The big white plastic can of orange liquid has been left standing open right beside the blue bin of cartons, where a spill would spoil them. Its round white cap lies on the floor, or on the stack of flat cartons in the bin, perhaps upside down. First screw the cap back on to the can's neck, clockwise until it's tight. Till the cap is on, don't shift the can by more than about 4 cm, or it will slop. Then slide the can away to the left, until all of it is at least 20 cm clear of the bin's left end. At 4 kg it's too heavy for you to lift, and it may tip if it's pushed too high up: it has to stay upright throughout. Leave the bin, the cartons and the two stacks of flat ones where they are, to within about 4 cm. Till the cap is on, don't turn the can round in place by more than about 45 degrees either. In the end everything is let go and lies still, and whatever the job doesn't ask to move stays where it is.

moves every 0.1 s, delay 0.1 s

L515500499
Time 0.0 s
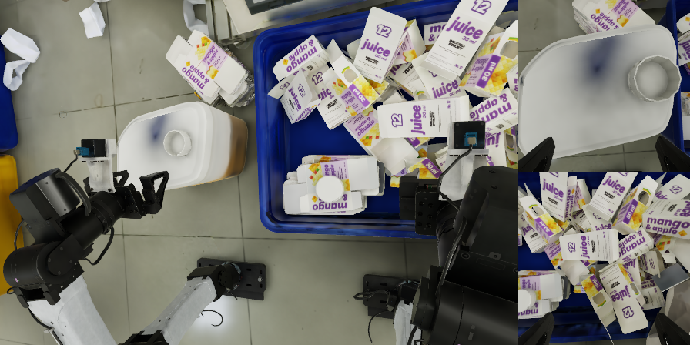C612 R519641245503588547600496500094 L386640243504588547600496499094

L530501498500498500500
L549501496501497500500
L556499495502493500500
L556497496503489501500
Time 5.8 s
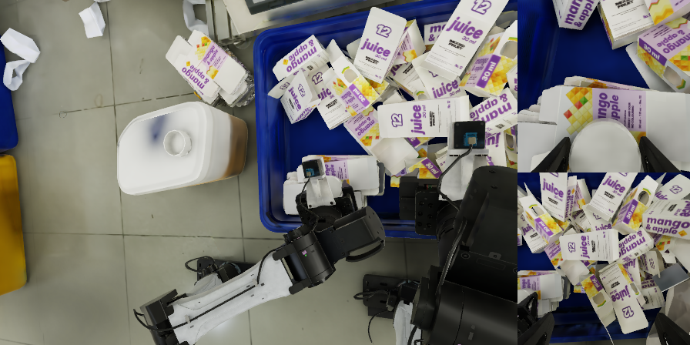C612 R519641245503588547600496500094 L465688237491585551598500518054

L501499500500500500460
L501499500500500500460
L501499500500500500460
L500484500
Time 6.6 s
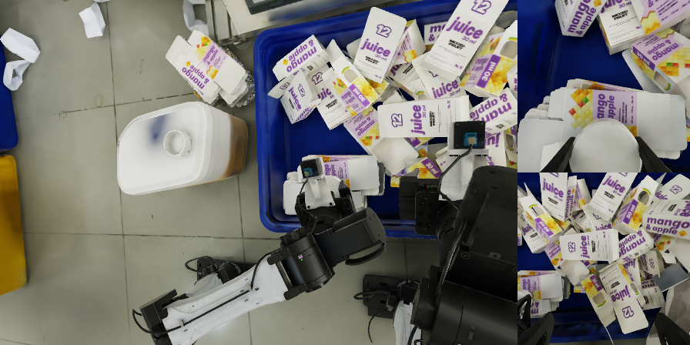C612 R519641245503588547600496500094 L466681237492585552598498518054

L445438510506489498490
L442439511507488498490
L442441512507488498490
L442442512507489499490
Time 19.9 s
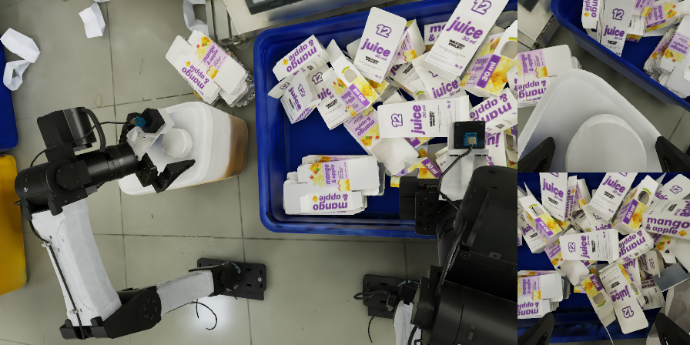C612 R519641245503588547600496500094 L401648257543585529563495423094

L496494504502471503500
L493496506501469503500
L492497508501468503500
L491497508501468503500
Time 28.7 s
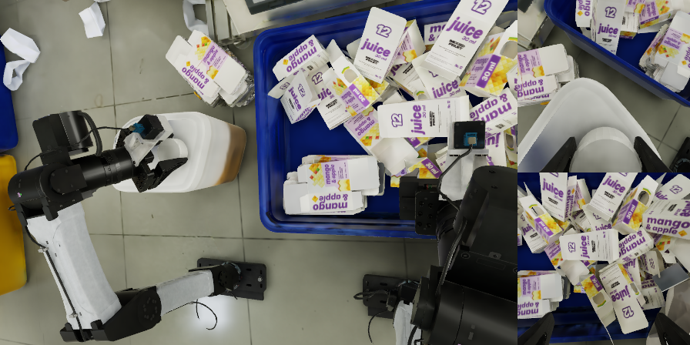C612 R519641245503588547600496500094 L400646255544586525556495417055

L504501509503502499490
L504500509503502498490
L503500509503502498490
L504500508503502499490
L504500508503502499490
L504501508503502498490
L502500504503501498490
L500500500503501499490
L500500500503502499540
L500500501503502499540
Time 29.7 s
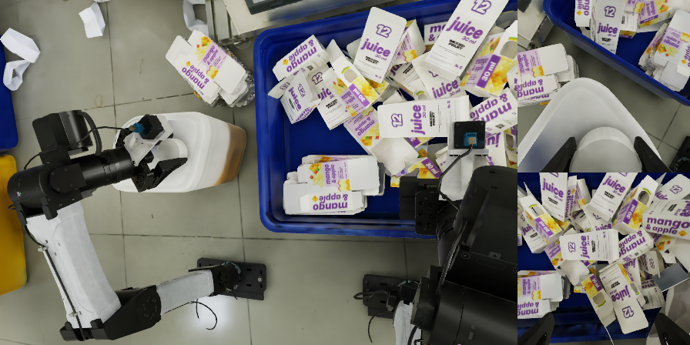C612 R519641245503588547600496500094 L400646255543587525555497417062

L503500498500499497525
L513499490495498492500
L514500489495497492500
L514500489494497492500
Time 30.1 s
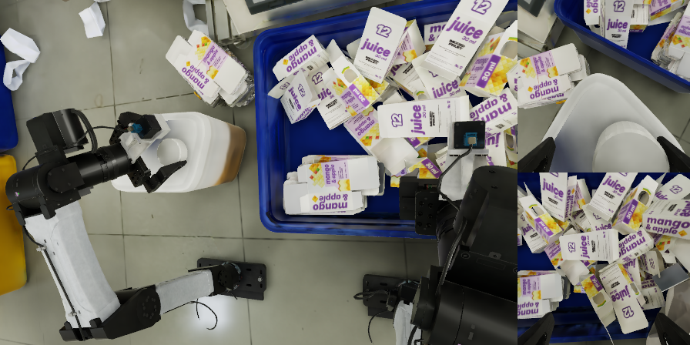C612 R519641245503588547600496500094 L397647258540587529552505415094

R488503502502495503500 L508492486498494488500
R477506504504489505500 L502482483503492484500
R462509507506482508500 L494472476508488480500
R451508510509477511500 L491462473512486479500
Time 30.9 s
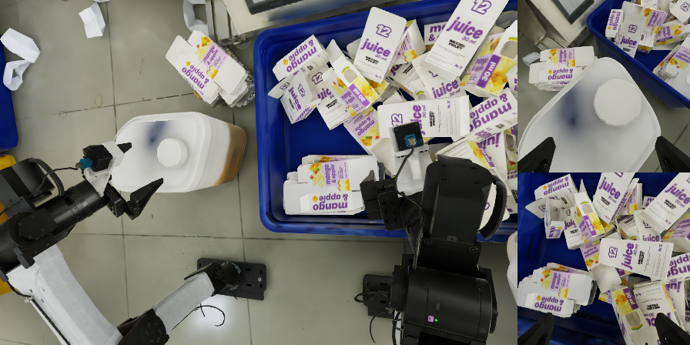C612 R498649249475583549595510531094 L386634244541572555575508434094

R443502515514473514500 L474477471507476488500
R443501514515473515500 L466486478506476487500
R442501514515473515500 L459490484508476487500
R442501514515472515500 L456490488510476488500
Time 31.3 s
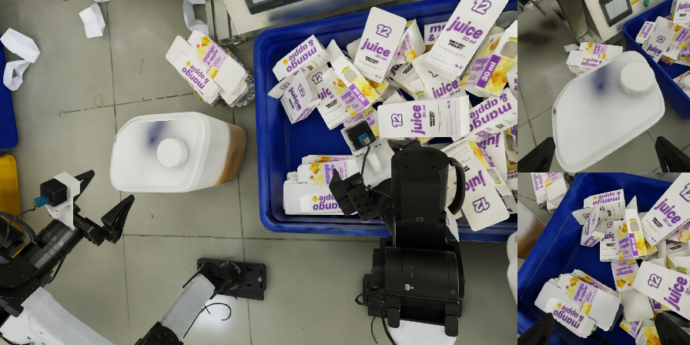C612 R483653252455576548584517551094 L373629237528567569589509456094

R442501514514472515500 L454489492512477490500
R442503514514472515500 L451487495513477492500
R443504512513472516500 L449487497513477492500
R443503511514472516500 L446488498513476492500
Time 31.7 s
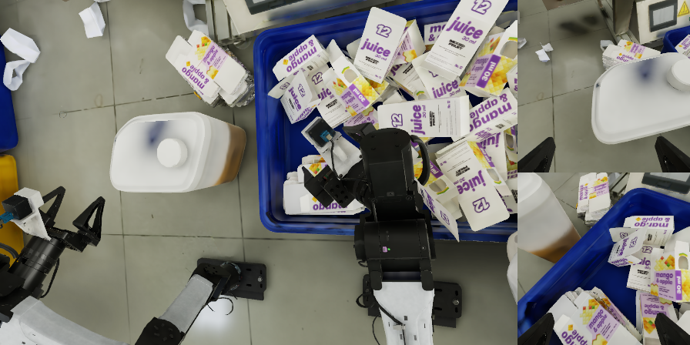C612 R467657255435564540565521573094 L355628233509560580598507484094

R443501511514472516500 L448489500513478492500
R442501509514472516500 L451489500512479493500
R443502508514472516500 L464489502511484494500
R444502507514472517500 L474490503510488495500
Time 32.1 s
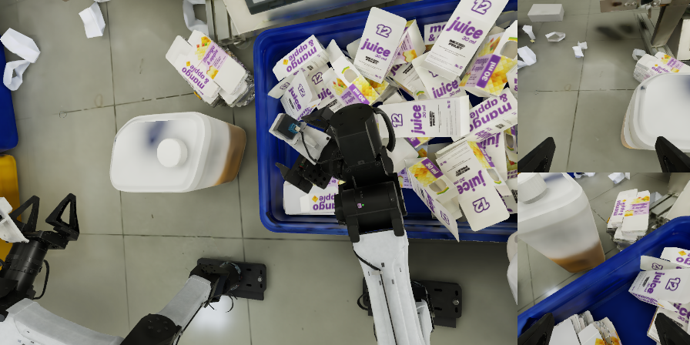C612 R447661260417550524538521590094 L335627231489552585599503511094

R445501507514472517500 L487492503507493496500
R445497507515472517500 L495493503505496496500
R445492508516472518500 L500494502504498497500
R446490507516471519500 L502495502503499497500
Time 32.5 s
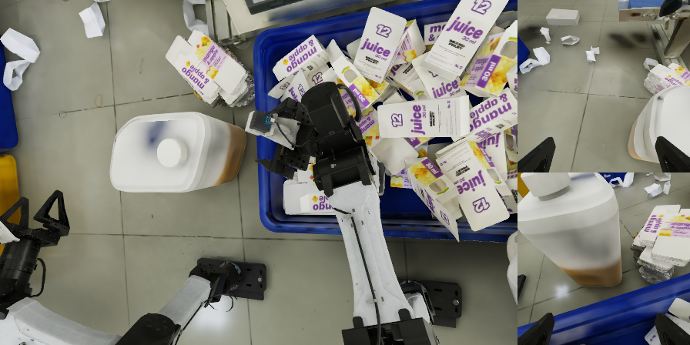C612 R430667262408538504512517598094 L331625232485548586599502516094

R451492505514473518500 L502496501503500497500
R456495502513475516500 L503497501502500496500
R467495498510480513500 L503497501502500497500
R475493497508484511500 L504497501502501498500
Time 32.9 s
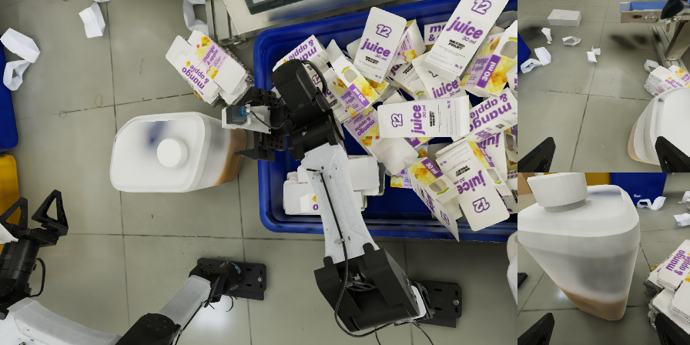C612 R417668265405528488490508599094 L331625232485548586598501517094

R486492496505489508500 L503497501
R493493497503493506500 L503498501
R497495496502495504500 L502499500
R497496496501496503500
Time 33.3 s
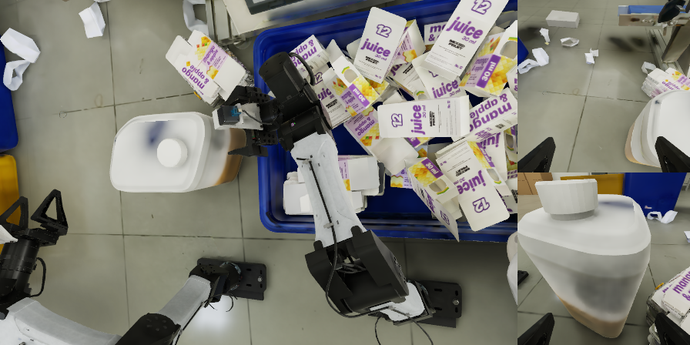C612 R413667265404523481481502598094 L332625232486547587599499517094

R497497497501496503500
R497497497500497502500
R497498498500497502500
R498500498
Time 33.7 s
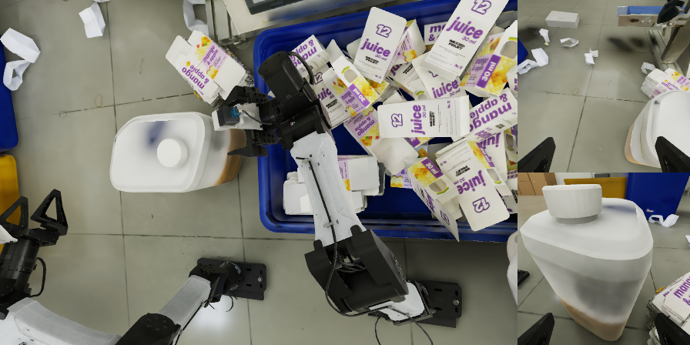C612 R413666265404521479479500598094 L332625232486547587599498516094

hold
hold
hold
hold
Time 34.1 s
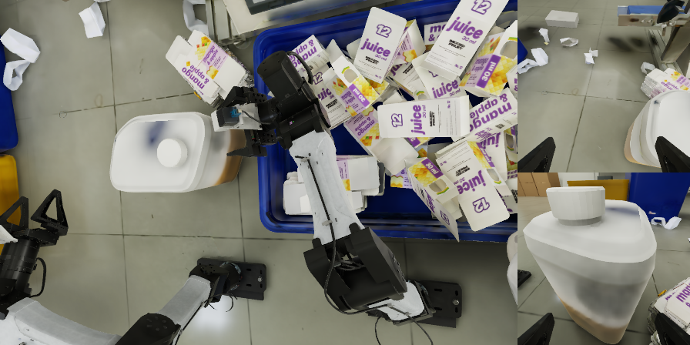C612 R412666264405520478478500597094 L332625232486547587599498516094

hold
R493500499
R485500499
R478500499
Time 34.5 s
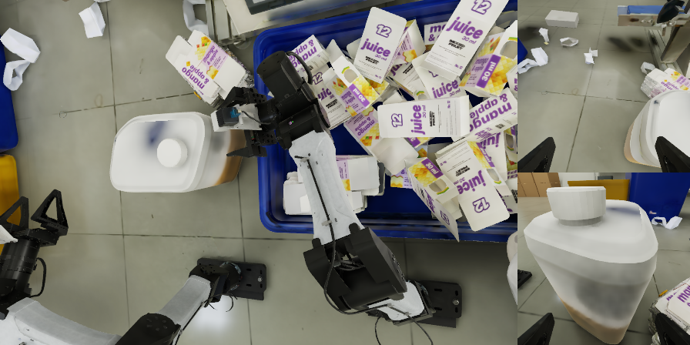C612 R411666263405520477477501597094 L332625232486547587599498516094

R476500501
R478500504501503499500
R481499506501504499500
R480499504501503499500
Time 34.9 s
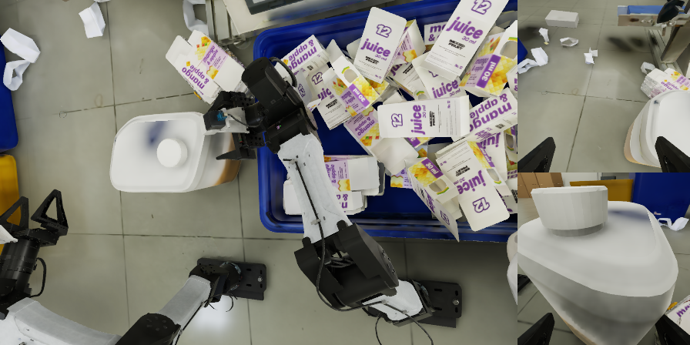C612 R405666262405520476475501597094 L332625232486547587599498516094

R480500503501503500500
R479500502
R474499502502503500500
R469498501503503499500
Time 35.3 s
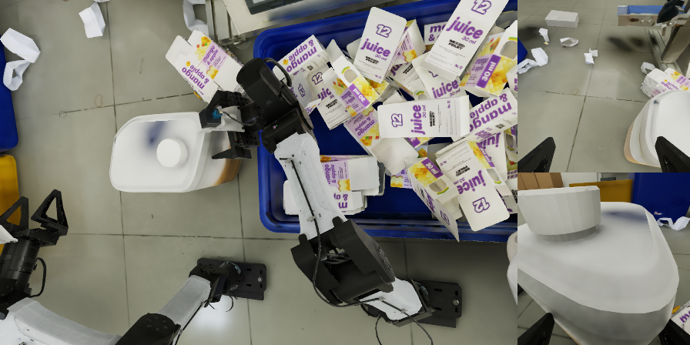C612 R403667263405518474475505597095 L332625232486547587599498516094

R464498500505504499500
R460497499506504499500
R459497498506505499500
R459497499506505499500
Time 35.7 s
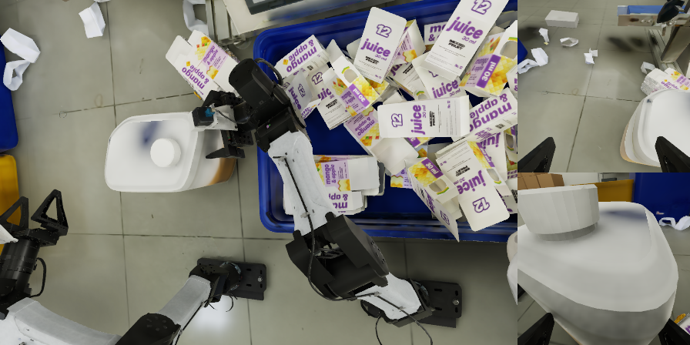C612 R398667263405518473474506596095 L332625232486547587599498516094

R459497498506505500500
R459497499506505500500
R460497498506505500500
R460497499505505500500
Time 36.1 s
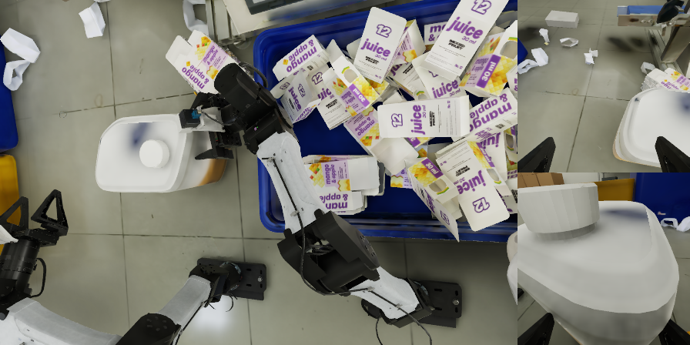C612 R392667262406519473473505596095 L332625232486547587599498516094

R460497498505505500500
R460497498505505500500
R459497497505506500500
R459497497505506500500
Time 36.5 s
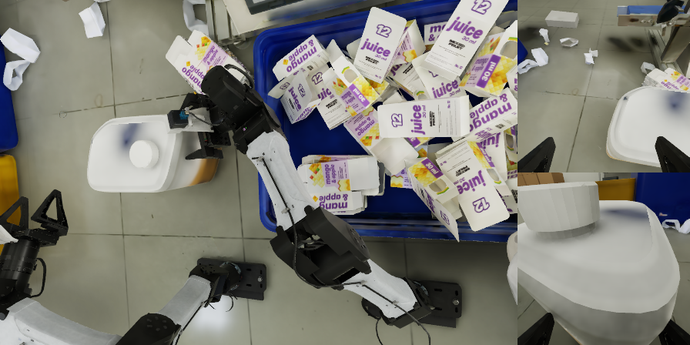C612 R385667262406519472473505596095 L332625232486547587599498516094

R459497497505506500500
R459497497505506500500
R459497497504507499500
R460497496504507499500
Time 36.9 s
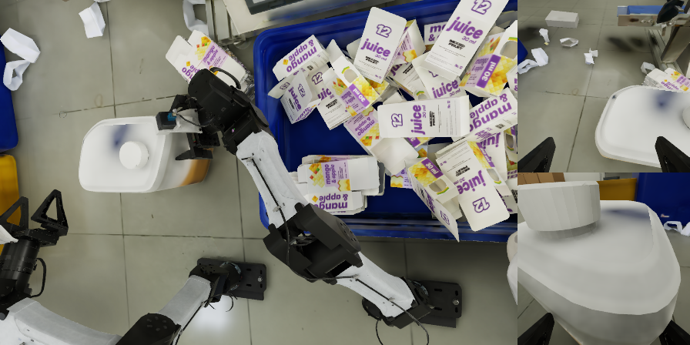C612 R379667262406519472472504596095 L332625232486547587599498516094

R460497497504507499500
R460498497504507500500
R460498496504507500500
R460498496504507500500
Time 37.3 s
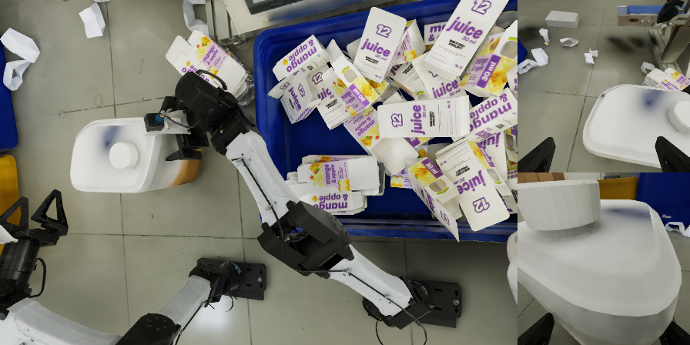C612 R371667261406519471471504596095 L332625232486547587599498516094

R460498496504507500500
R460498496504508500500
R460498496504508500500
R460498496503508499500
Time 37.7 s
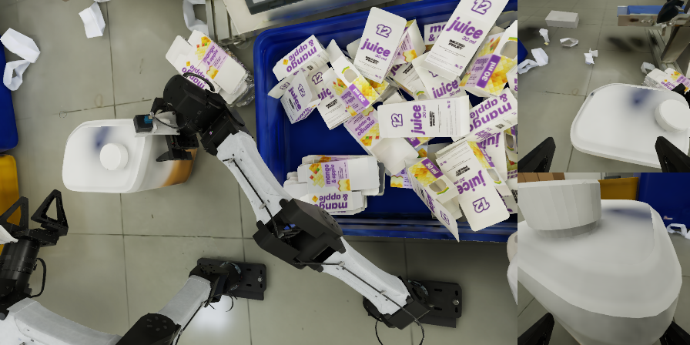C612 R365667261406519471471504596095 L332625232486547587599498516094

R460498496503508499500
R461498496503508499500
R461498495503508500500
R467498496503508500500
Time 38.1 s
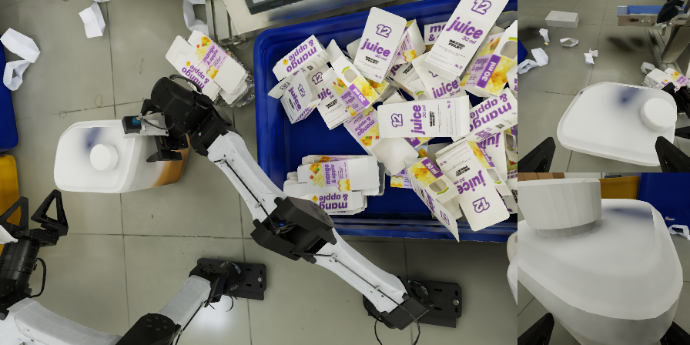C612 R359667261407520470471504595095 L332625232486547587599498516094

R473499496503508500500
R492497497503508499500
R509496499503508500500
R524487500503508500500
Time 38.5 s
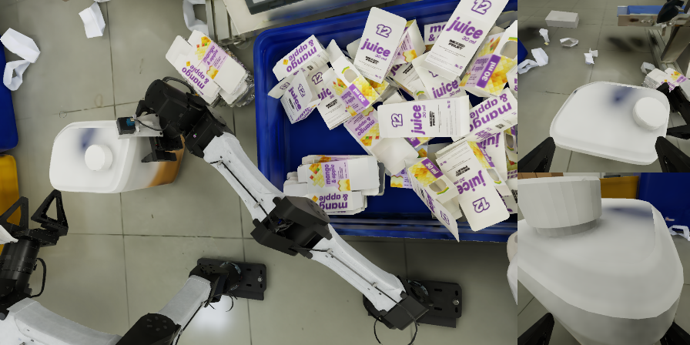C612 R356670260406522473474505596095 L332625232486547587599498516094

R537468504504505502500
R539446506505503505500
R537434507506502506500
R531441508506502506500
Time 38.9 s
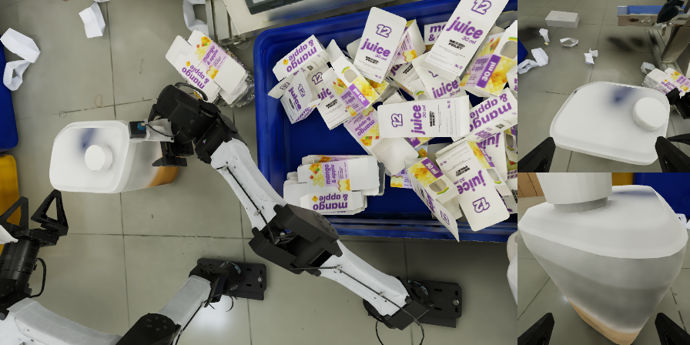C612 R364667259406524475476506597095 L332625232486547587599498516094

R524455505504502504500
R516475502
R511488501
R509492502
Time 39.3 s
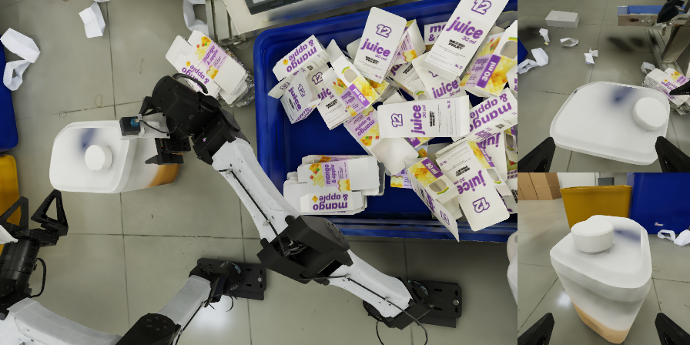C612 R369656260405521476476502597095 L332625232486547587599499516094

R508489503
R508487503502502501500
R508487504502502501500
R507487504503502501500
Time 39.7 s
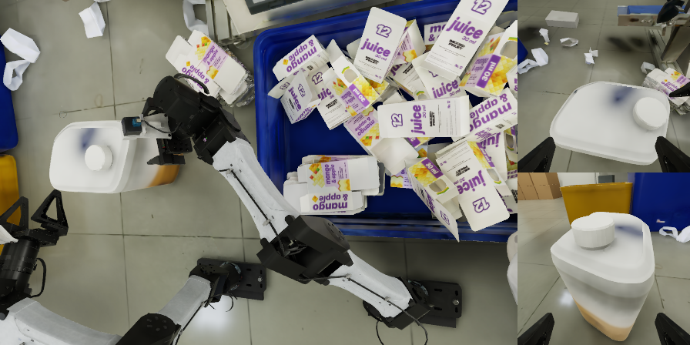C612 R370657260405522476476503597095 L332625232486547587599499516094

R506487503503502501500
R503492502
R500498501
R499504501
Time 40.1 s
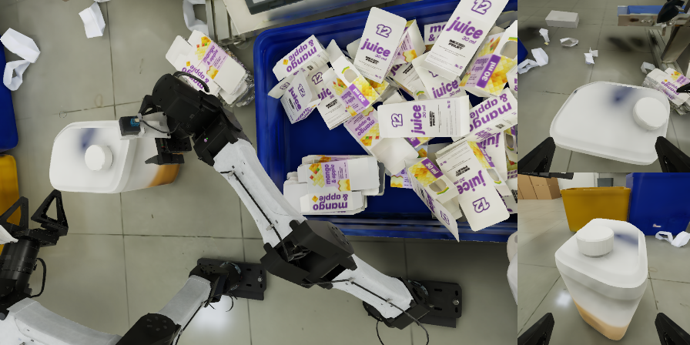C612 R372652260405520477477500597095 L332625232486547587599499516094

R498506502
R498506501
R498505501
R498504500
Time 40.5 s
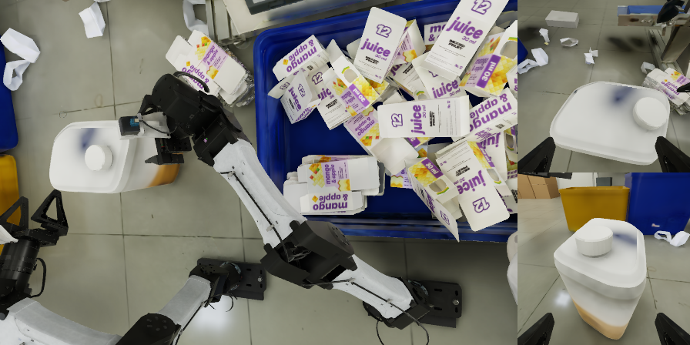C612 R372652261405521478478500597095 L332625232486547587599499516094

R499504500
R499504500
R499504500
R499504500
R499504500
R499503500
R499503500
R499503501
R499503501
R499503500
R499503500
R499503501
R500503501
hold
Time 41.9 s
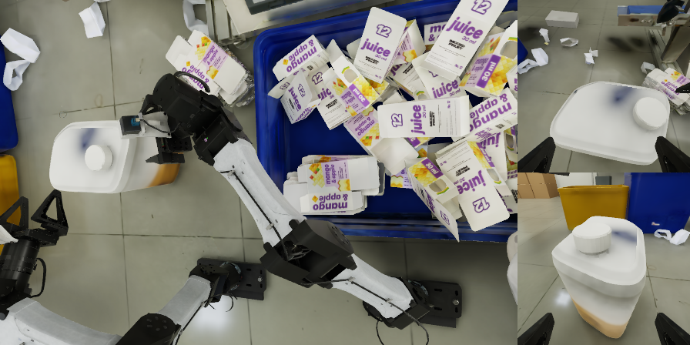C612 R371653261405522478478501598095 L332625232486547587599499516094

done
